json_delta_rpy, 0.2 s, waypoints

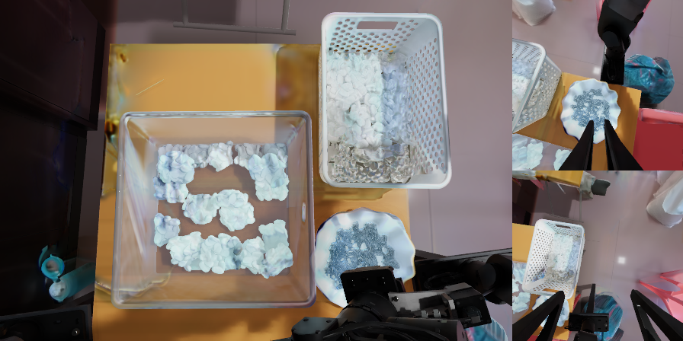R 278 -448 319, 47 1 -88, 1 -100 0, 92. L 35 -206 162, 7 -59 -81, -99 -11 0, 16. Camera 165 -30 651, 13 -1 -99, -13 -99 0

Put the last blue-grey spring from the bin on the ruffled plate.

{"right": {"position": {"x": -0.1, "y": 0.1, "z": 0.1}}, "left": {"position": {"x": -0.9, "y": -1.4, "z": 2.2}, "rotation": {"roll": -0.7, "pitch": -0.4, "yaw": -0.4}}}
